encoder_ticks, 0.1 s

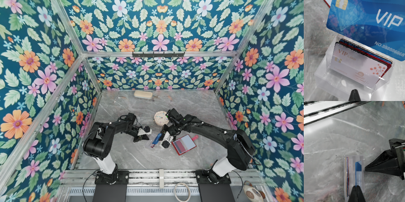R joints 44 92 65 -41 -37 -103, 190 10 145, -20 64 -74, 50 72 49, 1. L joints -17 99 47 -32 54 75, 224 96 63, -19 -78 -59, -98 15 11, 0. Camera -110 62 911, 62 0 -78, 0 -100 0
2545,3089,2791,1587,1631,875,1,1856,3176,2581,1686,2661,2903,0

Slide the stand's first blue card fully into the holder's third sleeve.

2545,3089,2791,1587,1630,875,0,1861,3142,2595,1692,2719,2917,0
